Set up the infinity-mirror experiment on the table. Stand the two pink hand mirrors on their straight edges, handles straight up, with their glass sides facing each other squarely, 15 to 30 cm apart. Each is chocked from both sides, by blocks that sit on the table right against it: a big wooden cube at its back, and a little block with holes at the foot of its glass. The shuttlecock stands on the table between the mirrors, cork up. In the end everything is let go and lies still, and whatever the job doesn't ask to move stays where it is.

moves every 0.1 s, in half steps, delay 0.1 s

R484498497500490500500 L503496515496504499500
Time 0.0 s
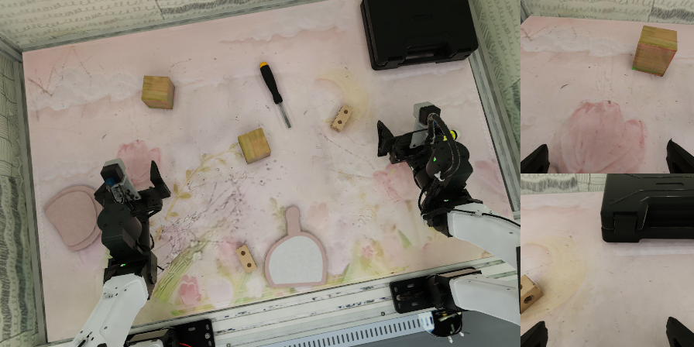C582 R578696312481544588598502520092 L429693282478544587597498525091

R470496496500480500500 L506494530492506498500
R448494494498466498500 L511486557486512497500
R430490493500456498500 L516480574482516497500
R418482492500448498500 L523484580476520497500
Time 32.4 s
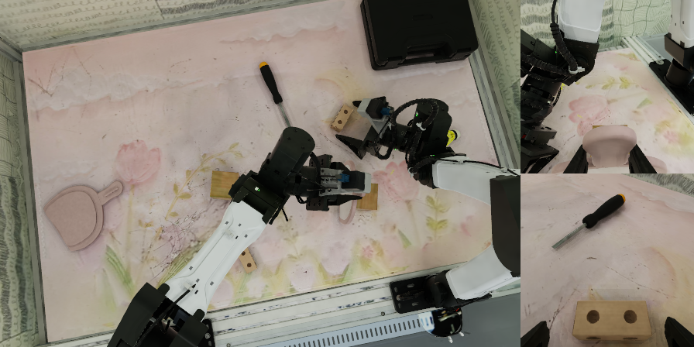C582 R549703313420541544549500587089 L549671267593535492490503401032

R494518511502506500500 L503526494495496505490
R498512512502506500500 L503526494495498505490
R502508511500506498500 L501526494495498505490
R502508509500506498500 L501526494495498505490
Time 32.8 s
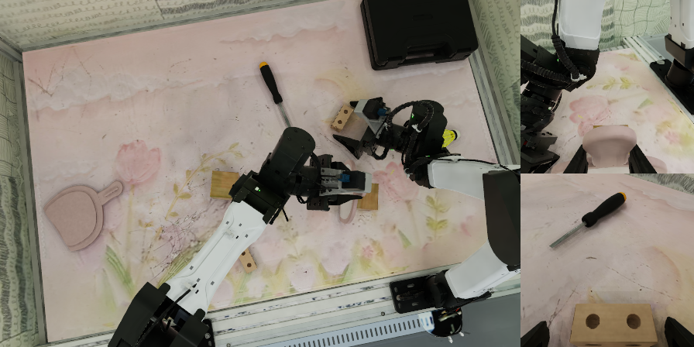C582 R548704313420541544549500587089 L549671267593535492491503400032

R502510509 L501522494495498505490
R500510508 L501522494495498505490
R501508506 L501522494497498506490
R499506504 L499518496497498504490
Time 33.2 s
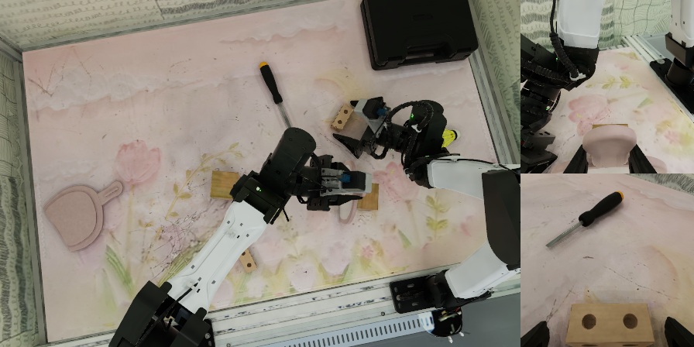C582 R548705314422542546550499586089 L549672267593536492491502400032

L498512498
L498512498
L496512497
L496510497
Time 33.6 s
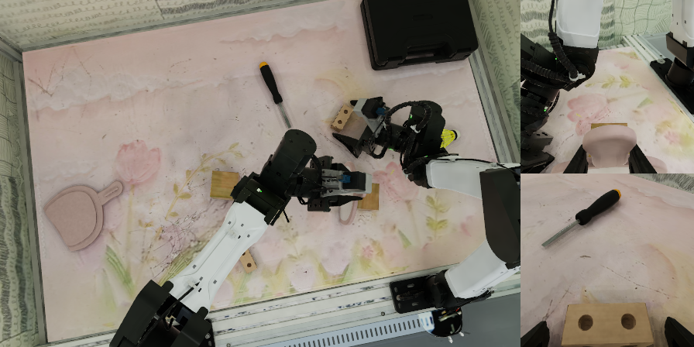C582 R548705314422542547551499586089 L549673267593536493491502400032

L496510497
L496504497
L496498497
R500500500500500500460 L496498497497498504540
R500500500500500500460 L496498497497498504540
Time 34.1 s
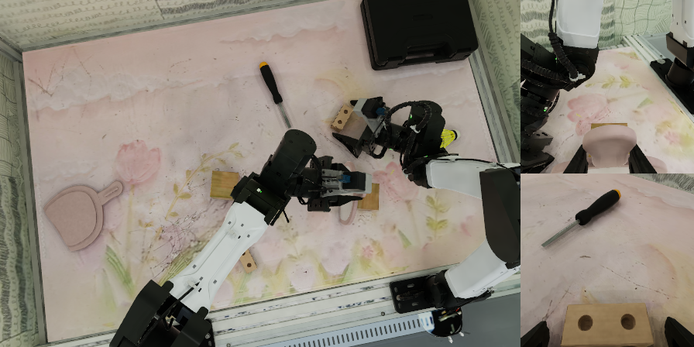C582 R548705314422542547551499586070 L549673267593536493492502400039

R500500500500500500460 L496498497497500504533
R500500500500500500460 L500486502
R500500500500500500460 L499480504
R500500500500500500460 L501478504
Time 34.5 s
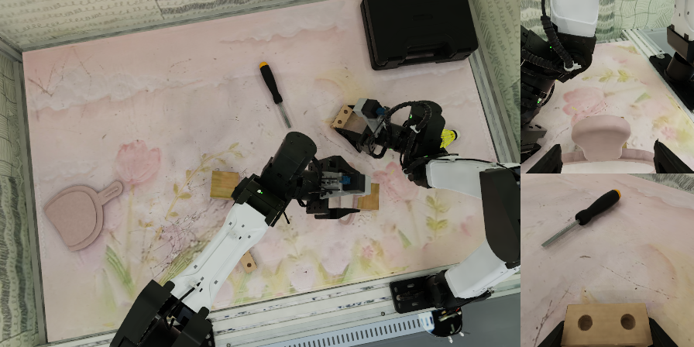C582 R548705314422542547551499586059 L549675266592539492492498400071

L503476507505500495500
R500486500 L482474509505500495500
R500472498 L462476509505500495500
R500468498495498495490 L444478504506498503500
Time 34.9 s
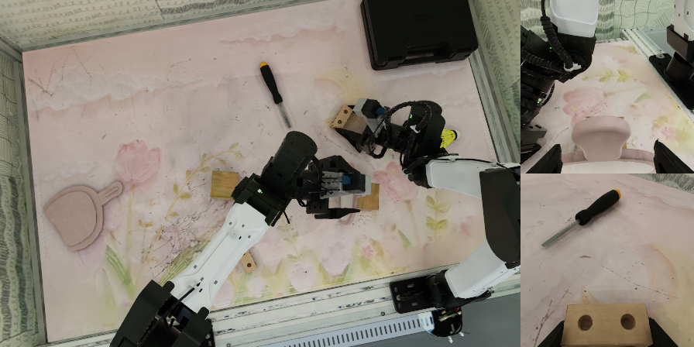C582 R548705314422542547551499586059 L548675267592539493492499400071

R498464498492496488490 L431478499504496511500
R496462497492494480490 L420488491502494521500
R498468491489494473490 L413500487499490528500
R499478482483494470490 L404514490497486536500
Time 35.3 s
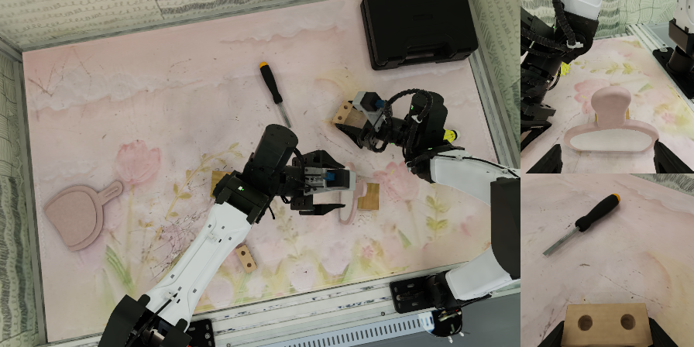C582 R547700316424548544550499587059 L537671268589545497496502400071

R501486474480494468490 L400518493497484538500
R502488470480492466490 L398522491496484540500
R501488465480492466490 L398522491494486540500
R501486464481492464490 L398522491494486540500
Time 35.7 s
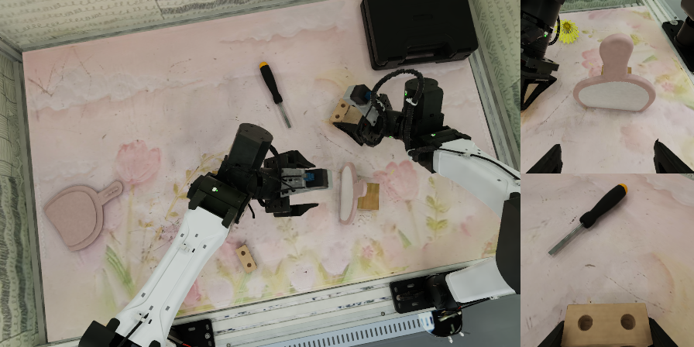C582 R545698315430562537547500589059 L523673269580560504504501400071

R502484460481494464490 L400518493495486538500
R500484457482494464490 L400516493497486538500
R502482456482494464490 L401514493497486538500
R501482453484492464490 L401514493495486538488
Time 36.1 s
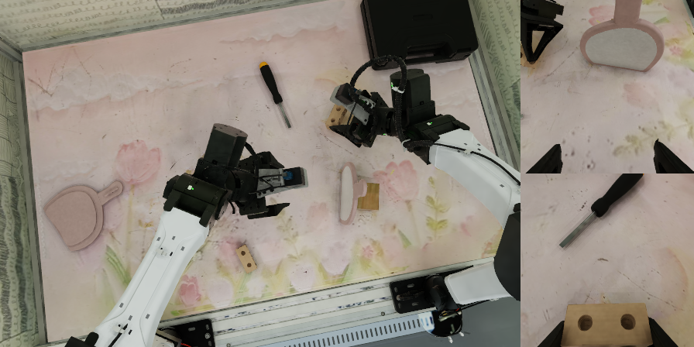C582 R542696311440575529543500590059 L508676269568573508512500401071

R503480454484494466490 L401514493495486536488
R501482451484494464490 L400516493493486535493
R502482449484494464490 L400516491493486537500
R500484447484494464490 L402516491493486537500
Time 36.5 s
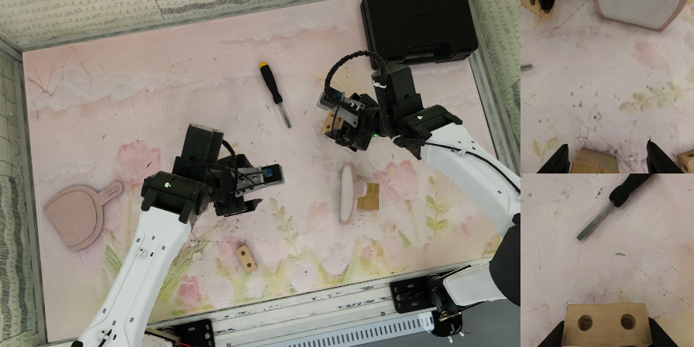C582 R539693307451585522540499592059 L494680270553584510519500402060

R503490443482494464490 L402516491493486537500
R505498442481494462490 L400516491491486537500
R505504440479496461490 L398516491491486537500
R506510438477496461490 L400516491489486537500
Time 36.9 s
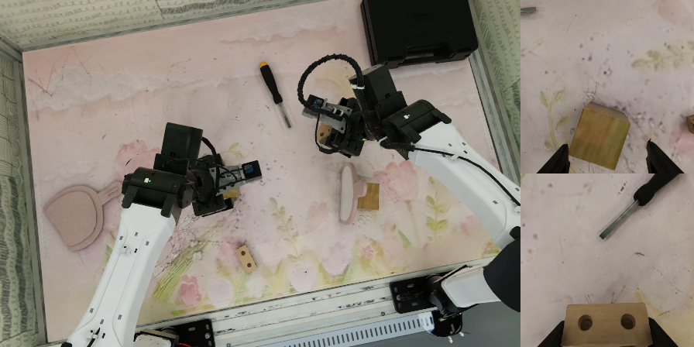C582 R535690301463592517535497594059 L480682271538592511527501404060

R509512434477498459490 L400522489487486536500
R511512435479498459490 L400526489485486536500
R511510435481498460490 L401532487483484535500
R513510433481496460490 L401534487479484535500
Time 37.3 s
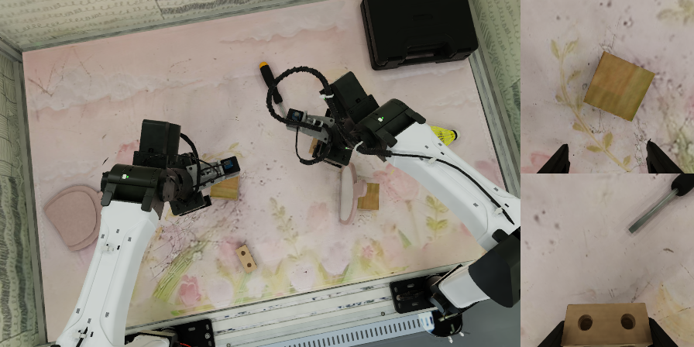C582 R531691294478597509530498595059 L466684271521597511534503406060

R514510436481496460490 L401534487479484537500
R517510434482496458490 L401532487479486537500
R519510434484496458490 L401530485479486537500
R523512433484496458490 L401530483477486534500
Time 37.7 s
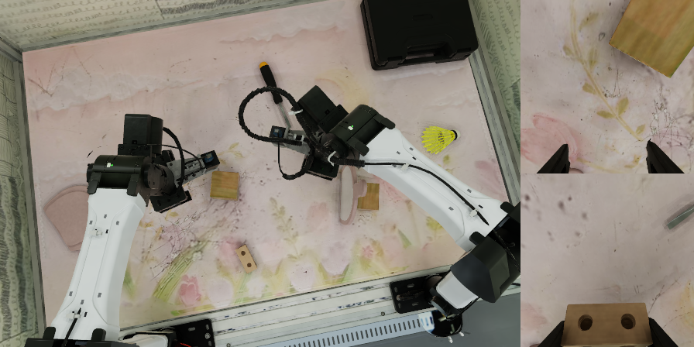C582 R528693286493600504526498597059 L452689272505600505541503409060

R527512434484494458490 L399528485477484534500
R531514437486494457490 L399528483475484534500
R534514439486492457490 L400526481473484535500
R540516442488490457490 L402524479473484535500
